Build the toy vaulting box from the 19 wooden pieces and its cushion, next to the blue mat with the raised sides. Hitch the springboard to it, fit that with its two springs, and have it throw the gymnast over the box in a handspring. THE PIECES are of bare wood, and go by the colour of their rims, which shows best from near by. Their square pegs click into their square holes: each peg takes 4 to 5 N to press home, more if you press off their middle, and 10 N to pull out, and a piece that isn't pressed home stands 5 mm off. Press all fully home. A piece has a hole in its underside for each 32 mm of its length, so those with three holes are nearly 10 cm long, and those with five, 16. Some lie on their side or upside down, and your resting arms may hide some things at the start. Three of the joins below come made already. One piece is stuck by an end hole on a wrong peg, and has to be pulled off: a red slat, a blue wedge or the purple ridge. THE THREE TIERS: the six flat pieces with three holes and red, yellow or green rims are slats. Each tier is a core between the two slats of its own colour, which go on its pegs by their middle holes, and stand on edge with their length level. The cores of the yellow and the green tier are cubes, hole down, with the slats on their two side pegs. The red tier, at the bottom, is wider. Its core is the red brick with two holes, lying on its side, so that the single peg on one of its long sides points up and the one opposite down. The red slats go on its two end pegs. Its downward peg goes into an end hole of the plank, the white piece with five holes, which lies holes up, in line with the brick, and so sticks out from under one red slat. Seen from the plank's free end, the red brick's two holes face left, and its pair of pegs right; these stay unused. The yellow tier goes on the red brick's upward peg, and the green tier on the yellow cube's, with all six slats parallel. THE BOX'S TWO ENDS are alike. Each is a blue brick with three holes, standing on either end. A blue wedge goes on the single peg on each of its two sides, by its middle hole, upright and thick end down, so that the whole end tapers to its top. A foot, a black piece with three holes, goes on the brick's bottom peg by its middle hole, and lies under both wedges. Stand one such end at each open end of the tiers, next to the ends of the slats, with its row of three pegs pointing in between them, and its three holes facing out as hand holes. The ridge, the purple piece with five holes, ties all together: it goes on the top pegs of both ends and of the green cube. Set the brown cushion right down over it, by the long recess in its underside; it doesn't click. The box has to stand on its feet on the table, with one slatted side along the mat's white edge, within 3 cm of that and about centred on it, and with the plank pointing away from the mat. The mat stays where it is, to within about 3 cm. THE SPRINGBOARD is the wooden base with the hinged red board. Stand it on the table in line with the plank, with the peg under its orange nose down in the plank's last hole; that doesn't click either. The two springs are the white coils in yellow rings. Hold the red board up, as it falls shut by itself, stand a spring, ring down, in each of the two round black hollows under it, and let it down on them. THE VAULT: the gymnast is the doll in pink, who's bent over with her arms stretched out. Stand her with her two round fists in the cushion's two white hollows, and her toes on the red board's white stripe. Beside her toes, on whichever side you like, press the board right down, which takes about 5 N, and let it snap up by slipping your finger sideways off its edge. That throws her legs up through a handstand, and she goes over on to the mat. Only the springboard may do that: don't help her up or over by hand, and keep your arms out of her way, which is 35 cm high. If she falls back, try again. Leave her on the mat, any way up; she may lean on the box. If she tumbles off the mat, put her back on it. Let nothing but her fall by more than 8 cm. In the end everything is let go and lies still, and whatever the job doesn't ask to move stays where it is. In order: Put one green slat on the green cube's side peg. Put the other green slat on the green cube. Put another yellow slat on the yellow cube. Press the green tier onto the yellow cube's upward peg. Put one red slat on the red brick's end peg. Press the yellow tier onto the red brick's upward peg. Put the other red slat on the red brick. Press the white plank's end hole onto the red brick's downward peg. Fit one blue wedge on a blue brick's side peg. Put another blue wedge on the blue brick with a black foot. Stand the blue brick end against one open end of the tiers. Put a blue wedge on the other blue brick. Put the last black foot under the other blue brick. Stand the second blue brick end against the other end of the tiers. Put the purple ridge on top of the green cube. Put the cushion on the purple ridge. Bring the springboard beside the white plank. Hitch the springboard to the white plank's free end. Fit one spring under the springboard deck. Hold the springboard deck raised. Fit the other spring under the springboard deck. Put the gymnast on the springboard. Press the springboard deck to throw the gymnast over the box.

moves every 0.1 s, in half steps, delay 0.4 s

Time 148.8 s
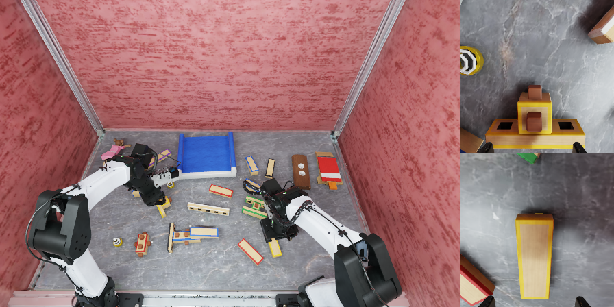C549 R536707334501600500598499518056 L434705374522597512552499415056

R498534502 L512550505
R498528502 L512542503
R500528500 L512538503
R500528498 L510540501
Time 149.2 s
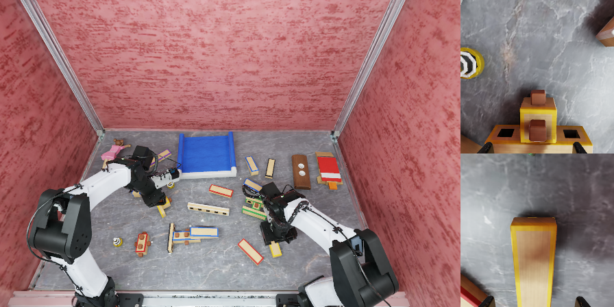C549 R536712333502600499598499518056 L434708375522597513553500415056

R502528496 L510540499
R500524496 L510540497
R500520498 L510536497
R500516496 L510532497
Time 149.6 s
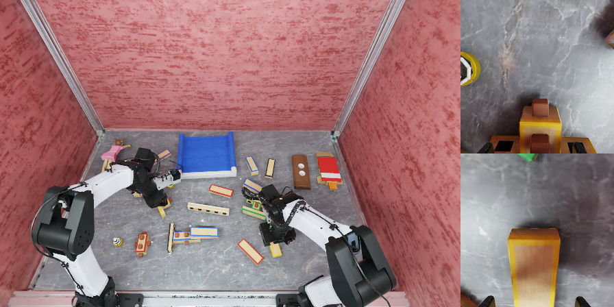C549 R536715333501600500598499518056 L435711376522596514553500415056

R502514496 L508528497
R501512494 L508528495
R501512494 L507528493
R503512492 L507528493
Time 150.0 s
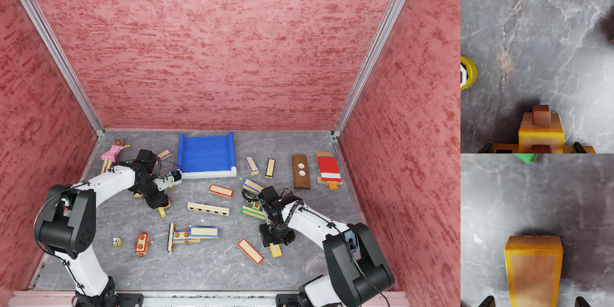C549 R536717334501600500598499518056 L436713376522596514553500415056

R503512492 L507526493
R503512492 L507526493496504502500
R503512492 L507526491496504502500
R503512492 L507526493494504503500
R501508494 L505526494
R500506498 L505526494
R500506498 L505524494
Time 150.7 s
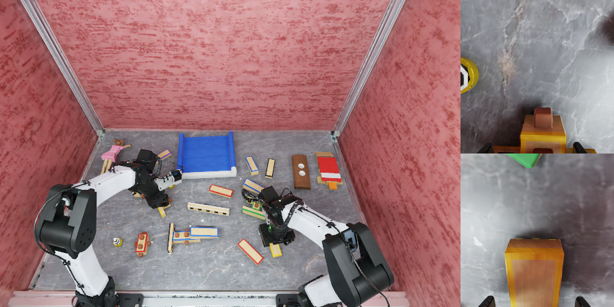C549 R536717334501600500598499518056 L436713376522596515553501415056

R500506498 L505522494
R500506496 L505524494
R502506496 L505524494
R502504496 L505522494
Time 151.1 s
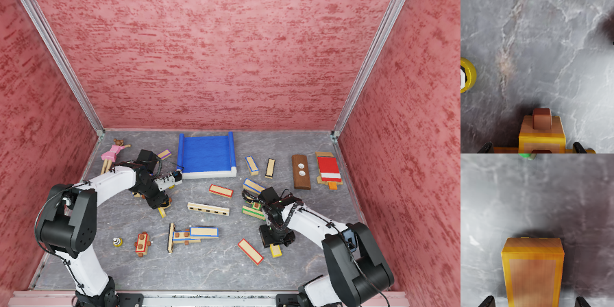C549 R536717334501600500598499518056 L436713376522597514553501415056

R502504496 L505522494
R502504498 L505524494
R502504496 L505524494
R502504496 L505524494
R502504496 L505524494
R502504496 L505524494
R502504496 L506520496
L504512498
L502504500
R500500502500500500460 L502502500502500500460
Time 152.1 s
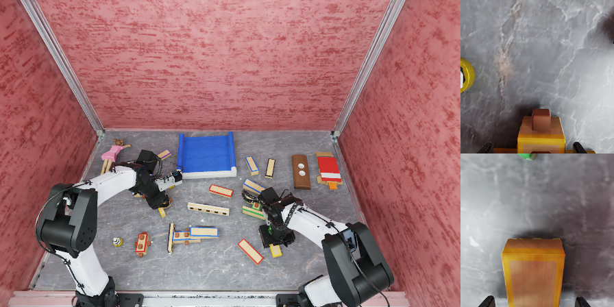C549 R536718333501600500598499518056 L436715376522597513553500415056

R500500502500500500460 L502502500502500500460
R500500502500500500461 L502502498500500500462
R500500502500500500470 L500502498500500500469
R500500500500500500470 L500502498500500500469
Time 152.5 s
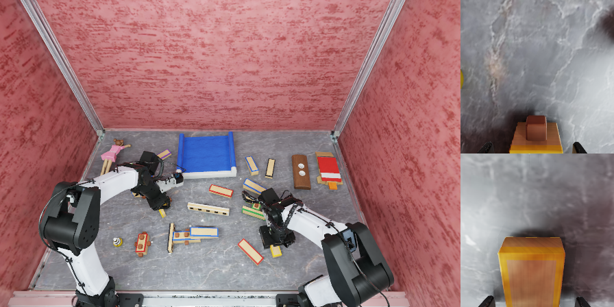C549 R536718333501600500598499518038 L436716376521597512552499415038

R500500500500500500470 L500502498500500500469
hold
hold
hold
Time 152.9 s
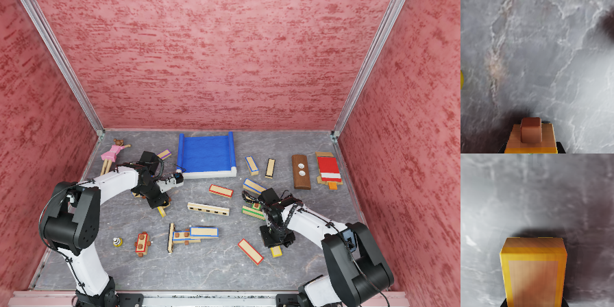C549 R536718333501600500598499518030 L436716376521597512552499415031

hold
R500486500 L500488498
R500472500 L500474498
R494442503 L504446500502502498490
R489414509500502504490 L506418499
R463396517500504520490 L534382499509508487490
R443398515493508535490 L560358499514514477490
R434420508487510541490 L581372485515520467490
R430440502484510546490 L590398476511524461490
R442460501483508540490 L576428473507522465490
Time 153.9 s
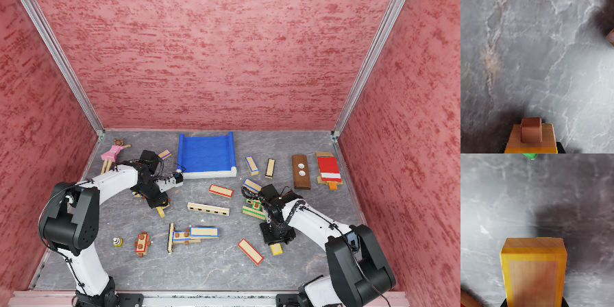C549 R534709335500600501598500518030 L437711375521597510552498415031

R436464507483508542490 L578440473507524461490
R429460516486508545490 L586440471511526459490
R439462517491506539490 L572444478513524463490
R434454524492506545490 L580446473515526459490
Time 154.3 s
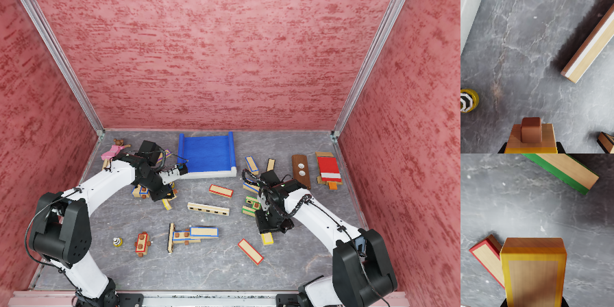C549 R525700337481598497597519514030 L448698373535593514543497410031

R428448530490506551490 L584448471516530454490
R440454529494506543490 L568452478515524463490
R437448534494504547490 L574448472517528458490
R430440532494504551490 L579444467518532454490
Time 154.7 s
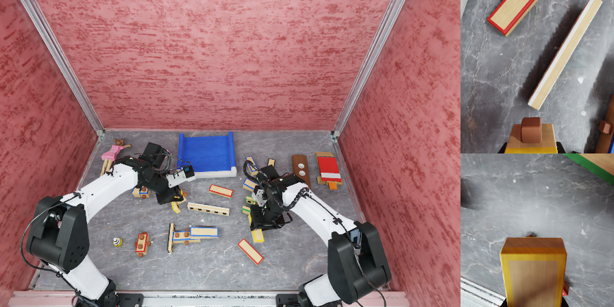C549 R518697338465593490593535509030 L458695369548587511534493406031

R425428541493504559490 L584446453518536448490
R423422543493504563490 L588446444517540446490
R443434535494502551490 L567446464516530456490
R445436533496502549490 L552442475517526460490
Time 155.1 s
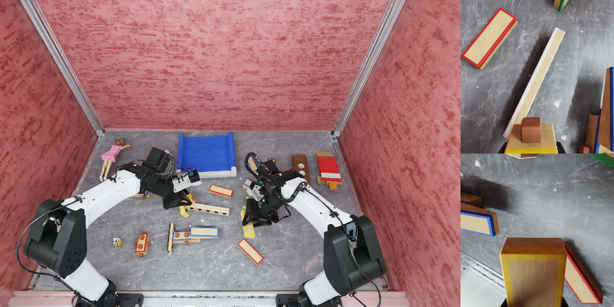C549 R511692342449585487585552503030 L466695363560579507523491403031

R446436531496500547490 L543442482517522464490
R447436533496500547490 L536446479515520469490
R458444528499500538490 L529450483514516475490
R462454523501500532490 L525450488512514477490
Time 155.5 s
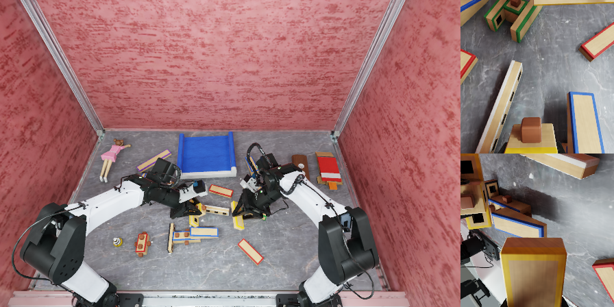C549 R503686346432572484573569497030 L475694356572569499508490401031

R464460521503498530490 L521452492512512479490
R464464519502498528490 L519456490510512479490
R465468519502498526490 L517458490510512481490
R469468517502498524490 L517456490508512481490
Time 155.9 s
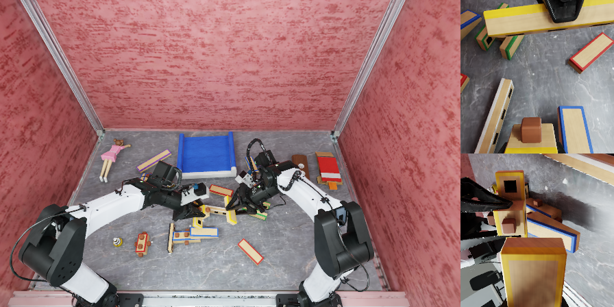C549 R498682349423561483563578494030 L478693354577564497503492400031

R469472511502496520490 L515456493509510483490
R469478509504496518490 L514456495509510483490
R468482507504496518490 L514458495509510485490
R474482506503496516490 L514458495509508485490
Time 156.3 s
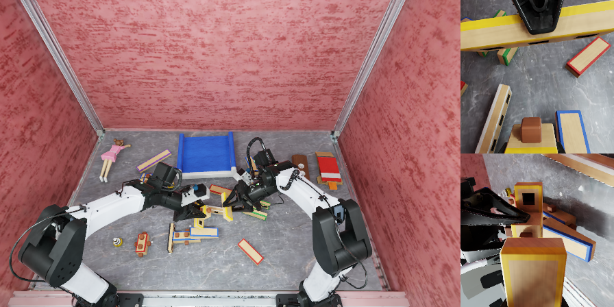C549 R496681351418556484557582492030 L479693353578562497501493400031

R482484504503496514490 L514460495509508485490
R488486501501496512490 L514458495509508485490
R490484499501496512490 L512460495509508485490
R490484499501496512490 L512458497509508485490
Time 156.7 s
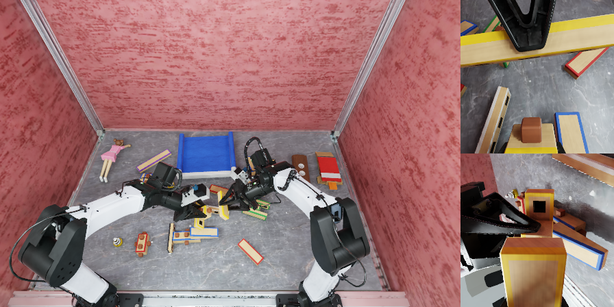C549 R493681352417553484555583493030 L479693353579562496501493400031

R490486499501496512490 L512458495509508485490
R490486499501496512490 L512458495509508485490
R490486499501496512490 L512458497509508485490
R490486497501496510490 L512460497509508485490
R490486497501496510490 L512460495507508485490
R490486497501494510490 L512460495509508485490
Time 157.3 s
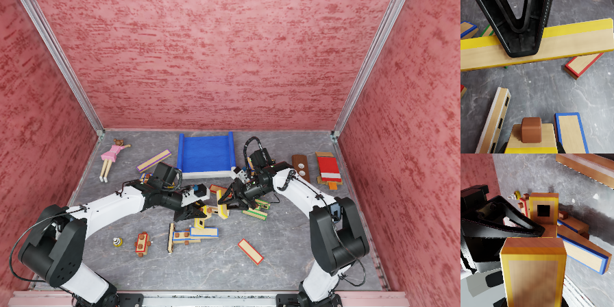C549 R492681353417553484554584492030 L479693353579561496500493400031

R490486497503494510490 L512460495507508487490
R492486497503494512490 L512460495507508487490
R492484497503494512490 L512460495507508487490
R492484497503494512490 L512460497507508485490
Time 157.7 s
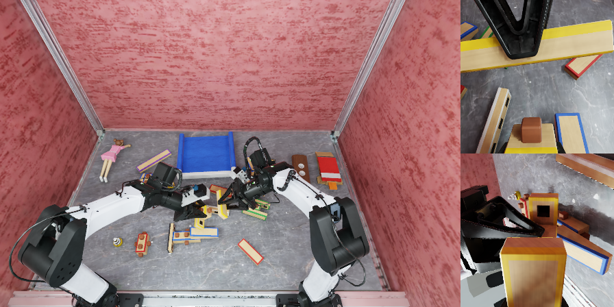C549 R492681353417553484554584492030 L479693353579561496500493400031

R492484497503494512490 L512460497507508487490
R492484499503494512490 L510462497507506487490
R492484497503494510490 L508464499507506489490
R492486499503496510490 L508466499507506489490
R494488501503496508490 L508468499507506489490
R494488501503496508490 L508468499507506489490
R494488501503496508490 L508468499507504489490
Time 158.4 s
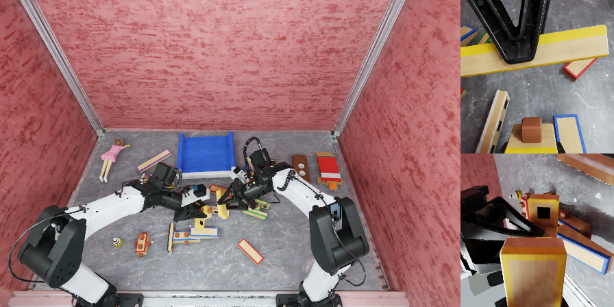C549 R492680352416552484553584492030 L479692352580560496499494400031

R494488501503496508490 L508468501507504489490
R494490501503496508490 L508470501505504490490
R494490501503496508490 L508472499505504492490
R494490501505496508490 L508472499505504492490
R494490501505496508490 L508472499505504492490
R494490501505496508490 L508472501505504492490
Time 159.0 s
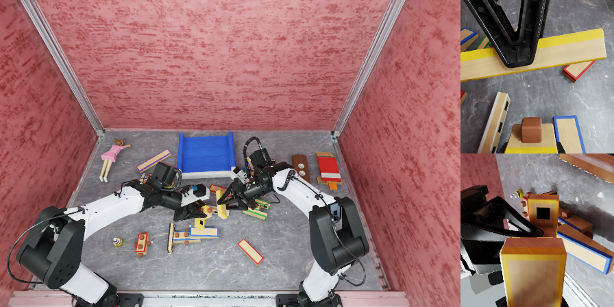C549 R492680352416551483553584492030 L480691352580560496499494400031

R494488501505496508490 L508472499505504492490
R494490501505496508490 L508474501505504492490
R494490501503498506490 L508476501505504492490
R496492500503498506490 L508478501505504492490
R496492500502498504490 L506478501505504492490
R496492500 L506478501505504494490
R496492498 L506478501503504494490
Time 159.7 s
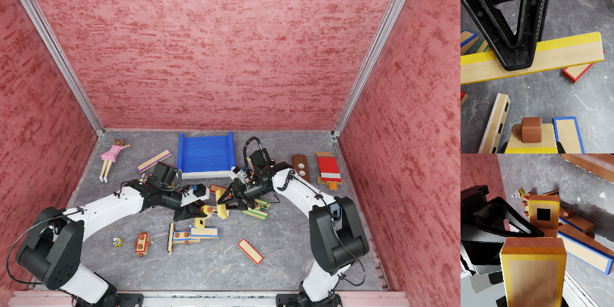C549 R492680352415550483552585492030 L480691352580559496499495400031

R496492498 L506478501505504494490
R496492500 L506478501503504494490
R496492500 L506478501503504494490
R496492498 L506478501503504494490
R496492500 L506478501503504494490
R496492500 L506478501503504494490
R496492498 L506480503503502494490
R496492500 L504486502504502496490
R496492500 L502490502
R496492500 L500494502
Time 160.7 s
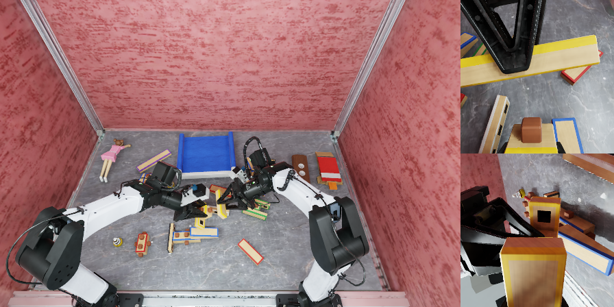C549 R492680353415550483552585493030 L480690352581558495497495400031

R496492500 L500494502
R488498499500494504490 L500494502
R482504498496492502490 L500494504
R476510498496492502490 L500494504
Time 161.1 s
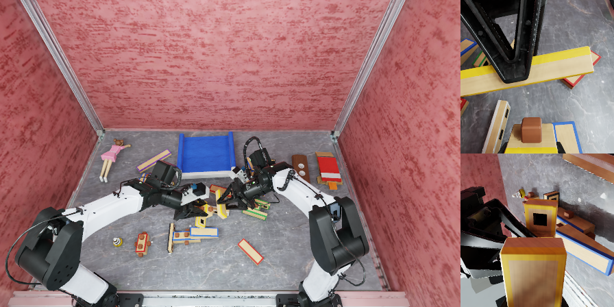C549 R492680353415550483552585493030 L481689352582557495496496400031

R474508500 L500496502
R476502502 L502494502
R478498506 L502494502
R484506505 L510480501505502494490
R490514505500502498490 L516468503509506487490
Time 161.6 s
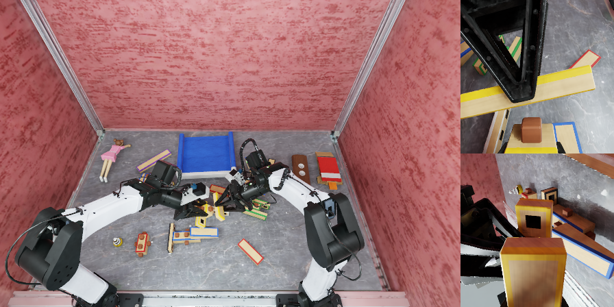C549 R489683351416550478553585491030 L481688352582557495496496400031

R494516503 L518466502509506487490
R494516501 L518464502511506485490
R490510495500500498490 L519466506511506487490
R487506487498498500490 L517468509513504487490
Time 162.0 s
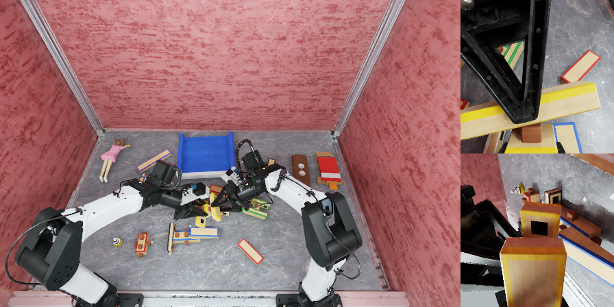C549 R487683351415549479551586493030 L481688352582557495496496400031

R482500481498496502490 L517468513513504489490
R480494476498496504490 L517468517515502489490
R478488472498494504490 L518470521517502489490
R475480466499492506490 L520468524519500488490
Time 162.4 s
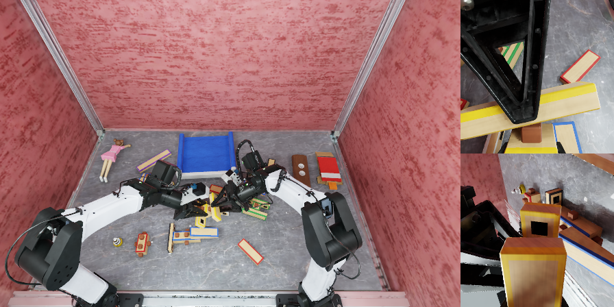C549 R487683351415549479551586492030 L480688352582557495496496400031

R481484464494492504490 L521462534525498486490
R482492459492492501490 L520456542527498486490
R484492459492490503490 L520456542529498485490
R484492457492490503490 L518456545529496485490
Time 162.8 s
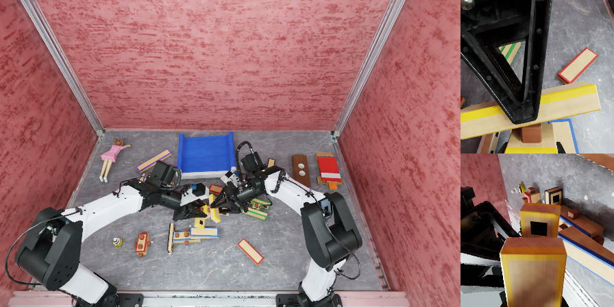C549 R486683351415548479551586490030 L480689351581558494497494400031

R479480470501490508490 L520466528521500486490
R474468482509490511490 L523476510515504489490
R474466480509490511490 L523476512515504489490
R474466480509490513490 L523476512515504489490
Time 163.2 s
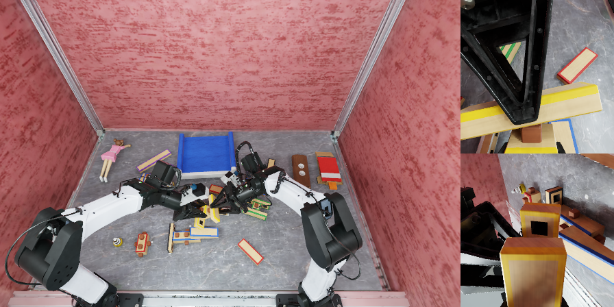C549 R486683351415548479551585490030 L480689351581558494497493400031

R476474472510496499490 L522470520519502488490
R477482466511504487490 L522466528523500486490
R477484470516508481490 L522464526521502486490
R480490476518512476490 L524462524521502484490
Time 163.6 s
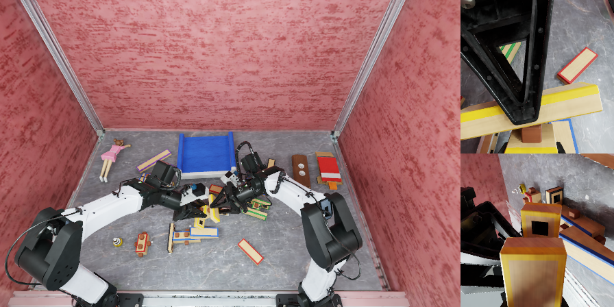C549 R486683351415548479551586491030 L480689351581558494497493400031

R485496485516514477490 L522464522519502486490
R487498487518514474490 L524464520519502484490
R489512493514510479490 L527456516518506480490
R492524501511508483490 L531446511520508478490
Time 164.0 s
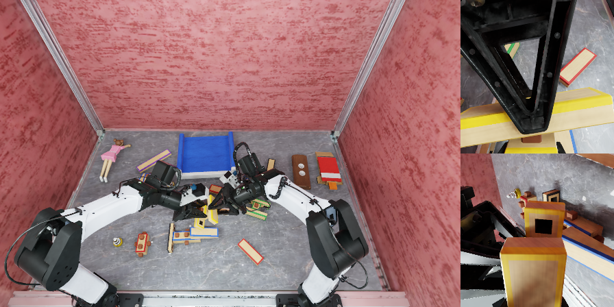C549 R484682349419557486558581493030 L480689351581558493496494400031

R494528499505500492490 L537434511522512472490
R494528495502496496490 L541424511526514470490
R495530492502494496490 L545416508527516466490
R495532492502492498490 L547410508529516463490
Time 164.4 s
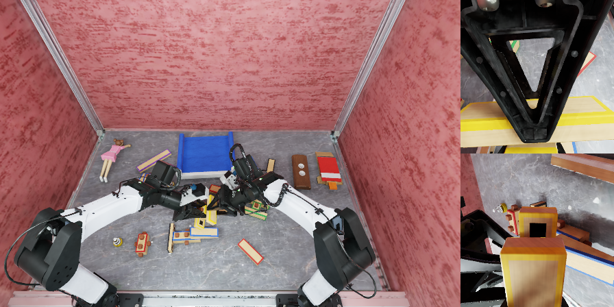C549 R483683349425566495566575494030 L480688351581558493496494400031

R495532492502492498490 L547408508529516463490
R493530493497496490490 L547408508529518463490
R491528493490500483490 L547410508529518463490
R493532489495506488490 L547410508529518463490
R495534486500512496490 L547410508529518463490
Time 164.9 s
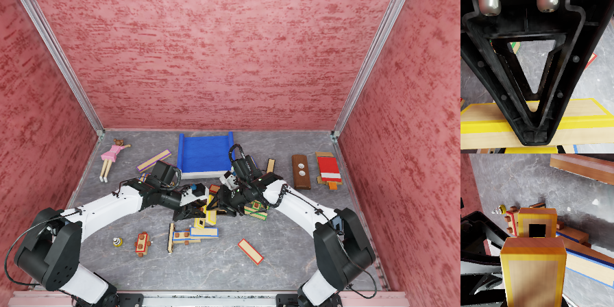C549 R483683349424565495566575494030 L480688351581558493496494400031

R495532486507504491490 L547410508529518463490
R495526490511496483490 L547410508529518463490
R495526492503494486490 L545408512529516463490
R497526494497494490490 L545408512529516463490
